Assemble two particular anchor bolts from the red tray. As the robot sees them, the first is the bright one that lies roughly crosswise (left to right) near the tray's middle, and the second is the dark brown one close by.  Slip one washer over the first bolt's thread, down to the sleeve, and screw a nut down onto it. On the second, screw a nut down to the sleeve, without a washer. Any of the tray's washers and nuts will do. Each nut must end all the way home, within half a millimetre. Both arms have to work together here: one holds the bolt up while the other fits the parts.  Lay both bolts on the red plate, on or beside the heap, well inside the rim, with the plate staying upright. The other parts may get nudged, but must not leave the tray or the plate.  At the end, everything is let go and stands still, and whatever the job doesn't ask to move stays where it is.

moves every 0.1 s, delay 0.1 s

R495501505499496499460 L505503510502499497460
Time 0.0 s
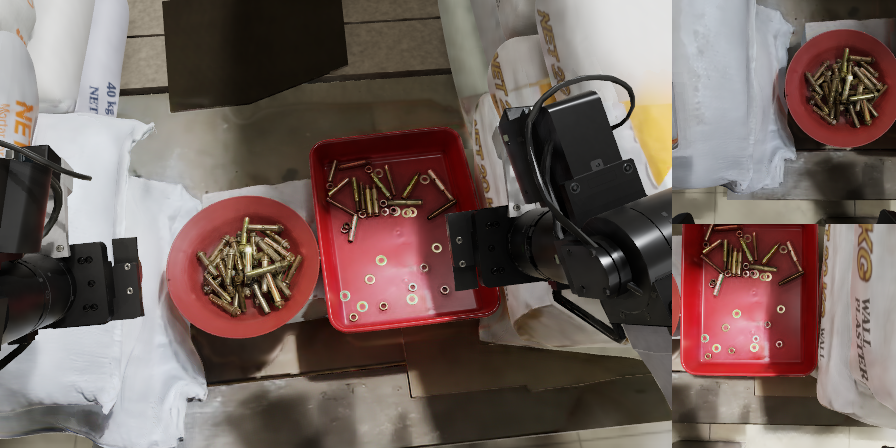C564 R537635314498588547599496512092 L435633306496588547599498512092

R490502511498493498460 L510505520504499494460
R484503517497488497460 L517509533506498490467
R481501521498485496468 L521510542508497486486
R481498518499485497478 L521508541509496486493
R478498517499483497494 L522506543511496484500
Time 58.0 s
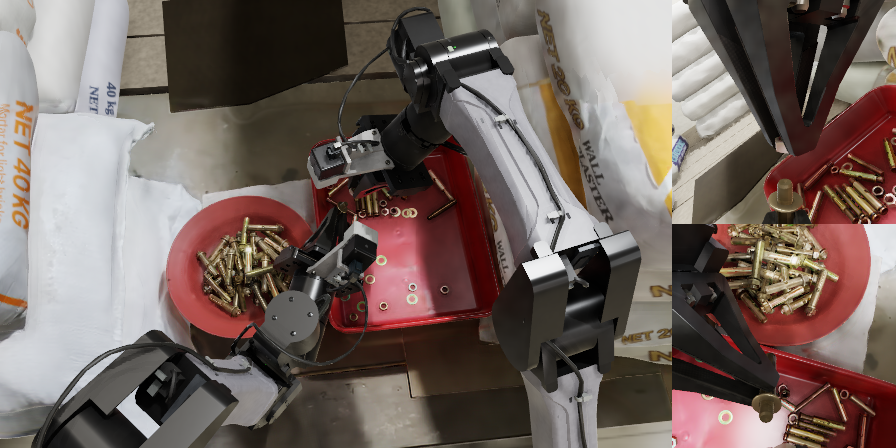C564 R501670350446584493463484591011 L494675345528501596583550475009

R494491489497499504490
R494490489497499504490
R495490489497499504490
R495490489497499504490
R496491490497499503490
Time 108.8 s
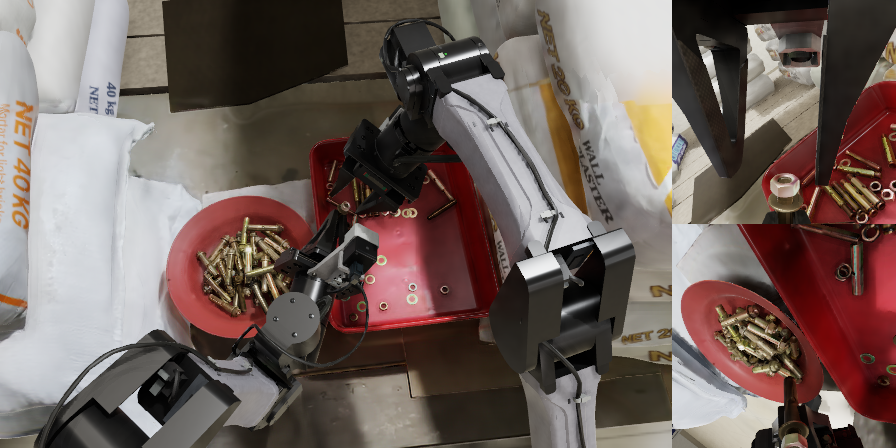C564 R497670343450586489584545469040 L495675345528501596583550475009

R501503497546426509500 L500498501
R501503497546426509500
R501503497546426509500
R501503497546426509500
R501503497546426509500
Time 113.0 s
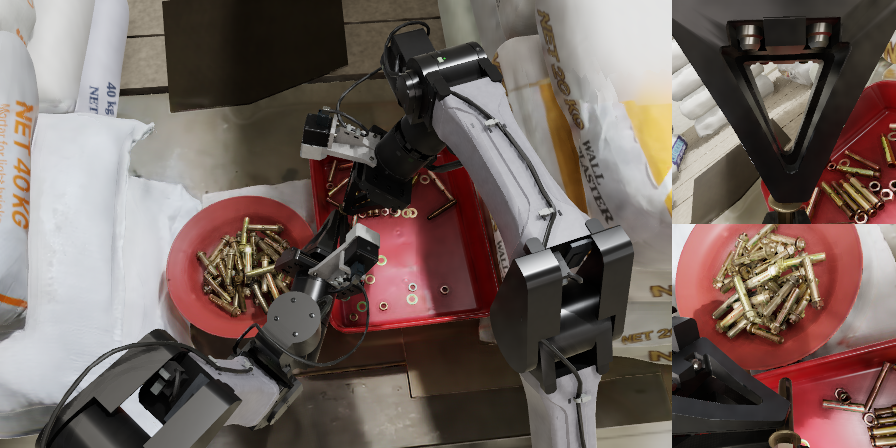C564 R499674345444582489514522597013 L495676345529502596582551474009

R497499501457567490490 L500495500
R498499501456568490490 L500495500
R498499501456568490490 L500495500
R497499501456569489490 L499496500
R497499501456568489490 L499496500
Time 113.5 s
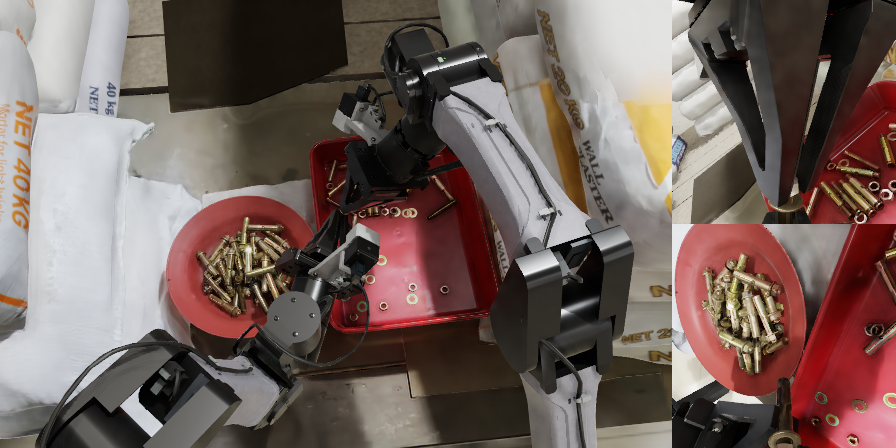C564 R499673343448585489581553526013 L495676345529502596582551474009

R498499502456568489490 L499496500
R498499502456568489490 L500496500
R498499502456568489490 L499496500
R498500502456568489490 L500497500
R498500502456568489490 L499497500
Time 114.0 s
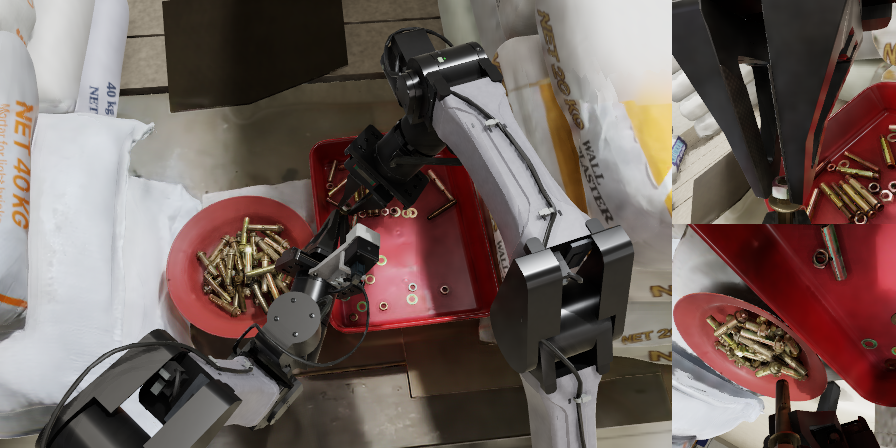C564 R497672342450585485570530436013 L495676345529502596582550474009

R498500502456568489490 L500497500
R499500502456568489490 L499498500
R499501502468550491490 L500498500
R499501502480531494490
R499501501490516496490
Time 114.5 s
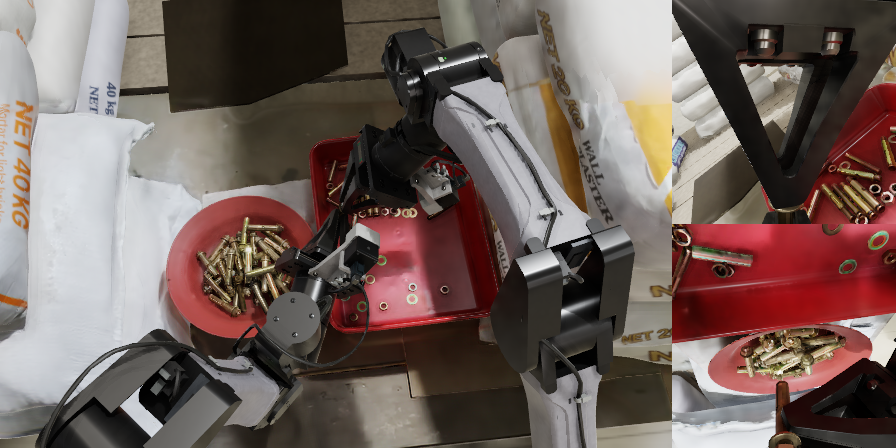C564 R495671343448584482508483402013 L495675345529501596583550475009

R500501501495509497490
R500501501498505497490
R500501501499503498490
hold
hold
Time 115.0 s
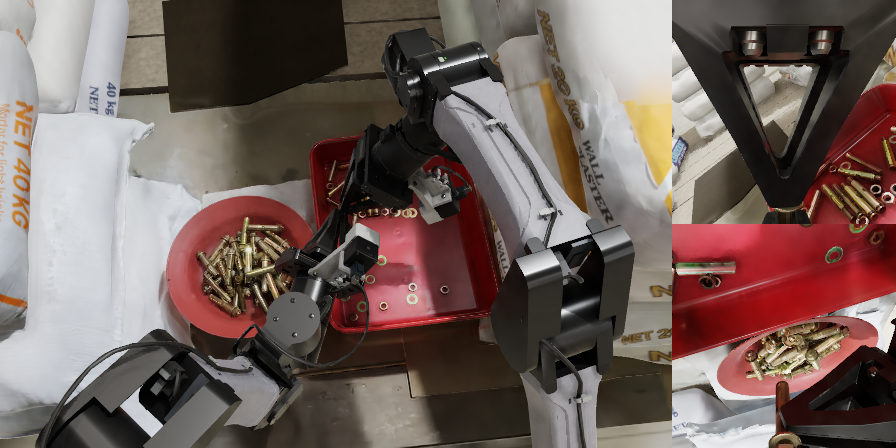C564 R495671343448583481496476403013 L495675345528501596583550475009

hold
hold
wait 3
R502496502501499499523
R505492503501499499523
R505492502501499499518
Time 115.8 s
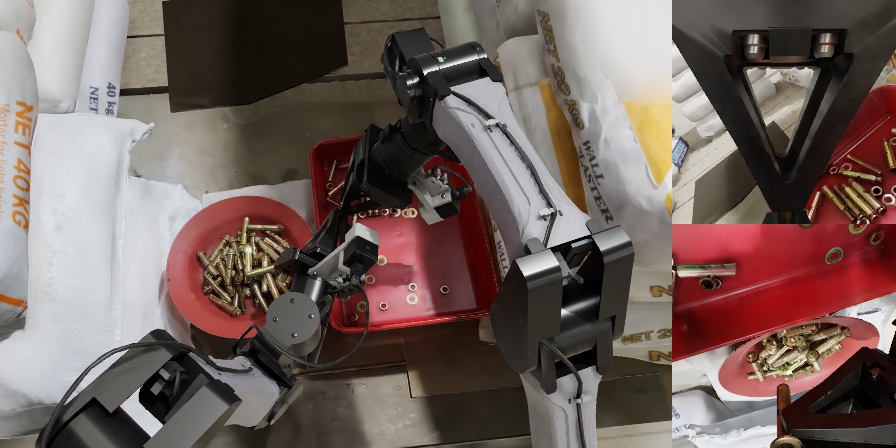C564 R495670344449584482495477403025 L495674345528499596583549476009

R505494500 L500508500497501502492
R505500497510479503500 L500511500496500503492
R504501498523460506500 L500511500496501504492
R503500499534444509500 L501511499496501503492
R502501500540436510500 L500511500496501503492
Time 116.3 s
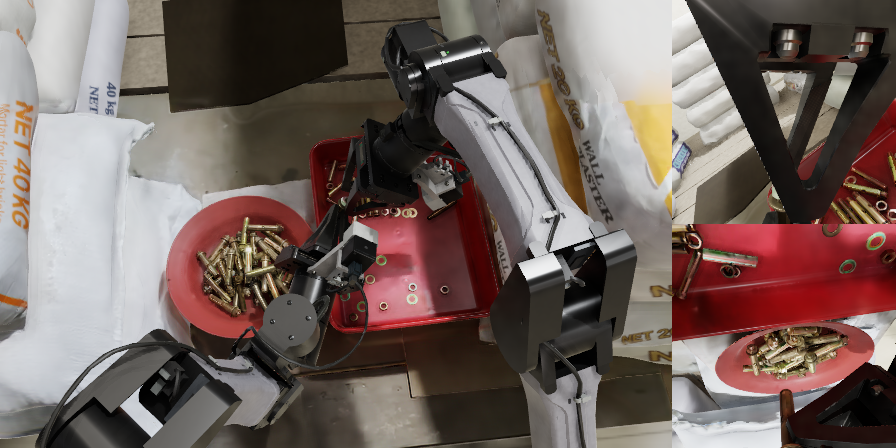C564 R496669344451586484515491402034 L495672345528496596584549477009

R502501500542432511500 L501509499496501503492
R502501500544429511500 L501507499497501502492
R502501500545428511500 L501503499
R501501500545427511500
R501501500545427511500
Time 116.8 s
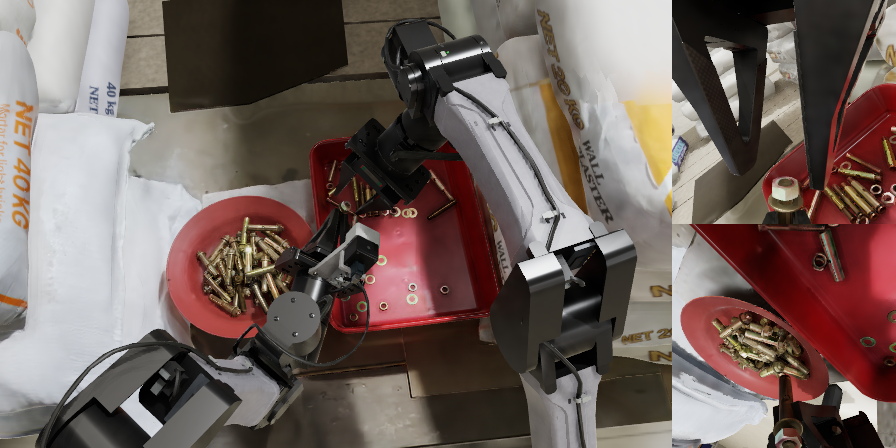C564 R498670343451587488574533442034 L495675345528501596583550475009

R501501500546427511500 L500497499
R500501500546427512500 L500497499
R500501500546426512500 L500497499
R500501500546426512500 L500497499
R499501500546426512500 L500498499
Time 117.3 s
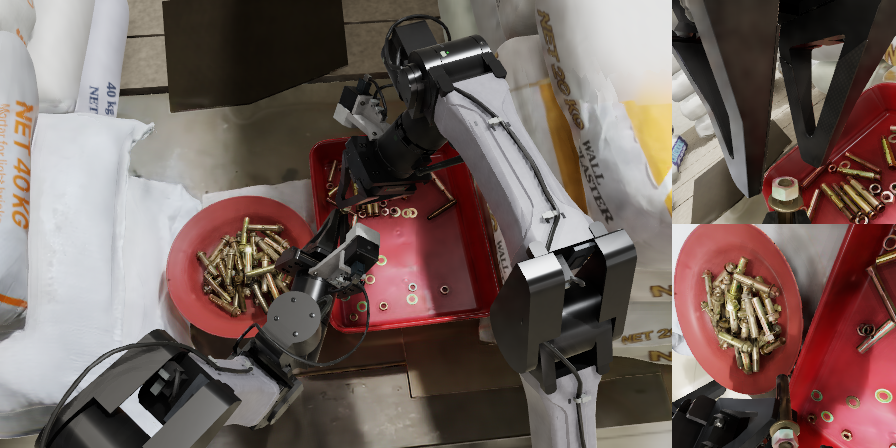C564 R500671343449586491578550537034 L495675345529502596583550475009

R499501500546426512500
R499501500546426512500
R499502499546426513500
R498501499546426513500
R498501499533446510500
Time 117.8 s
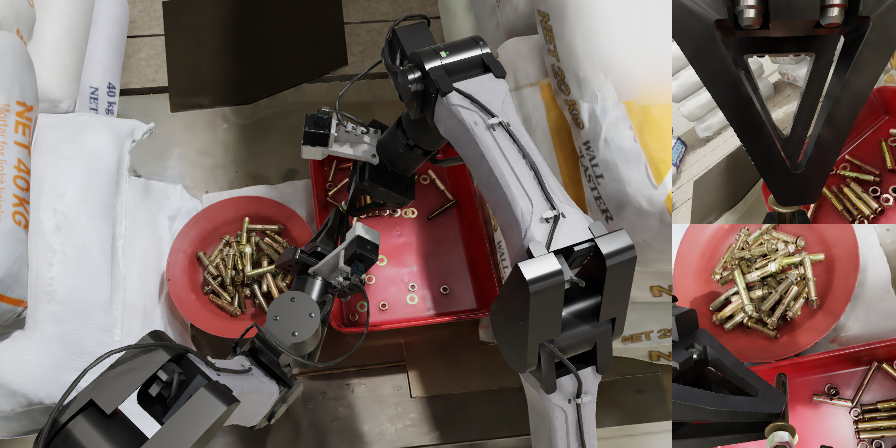C564 R500672346446583490500512599034 L495675345529501596583550474009

R498498501522465508500
R498498501512481506500
R498498501507489505500
R498498501504494505500
R498498501502496504500
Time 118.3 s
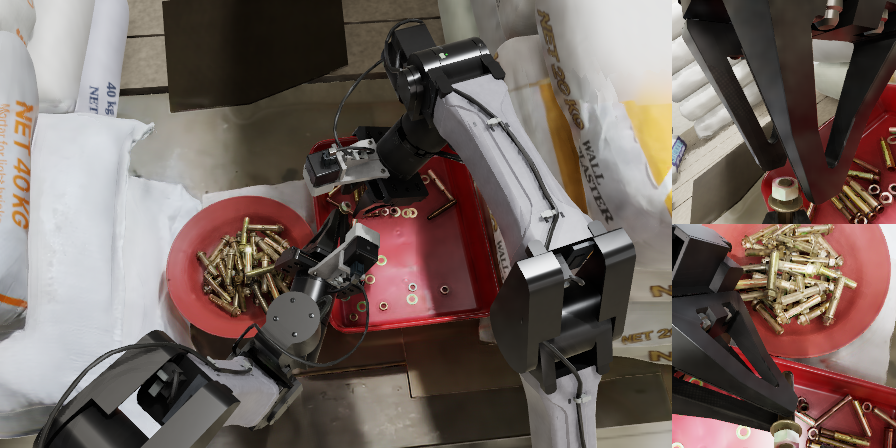C564 R499672346445583488464490593034 L495675345529501596583550474009

R497497502501498504500
R497496502501499504500
R497496502500500504500
R496496502500501503500
R497497502
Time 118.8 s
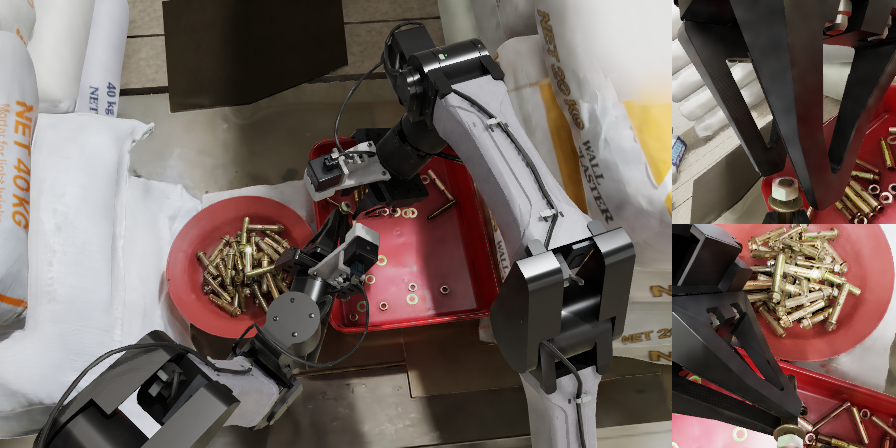C564 R499672346444582487460488591034 L495675345529501596583550474009

R498498502
R499498502
R499499502
hold
hold
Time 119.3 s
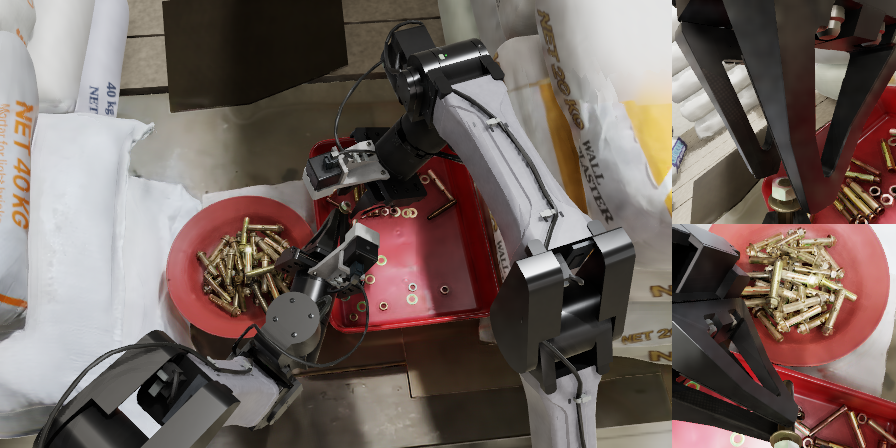C564 R498672346443581487460487591034 L495675345529501596583550475009

hold
hold
hold
hold
hold
R501500499500500500466
